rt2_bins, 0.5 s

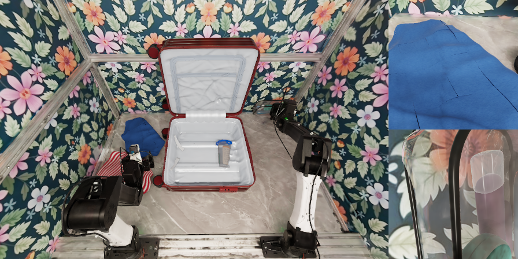R 685 -426 125, 93 -14 -34, -34 5 -94, 16. L 381 333 88, 95 16 -27, 15 -99 -4, 94. Camera -47 62 805, 63 0 -77, -1 -100 0

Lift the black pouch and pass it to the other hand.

0 129 127 132 128 119 129 99 128 128 128 128 128 128 0
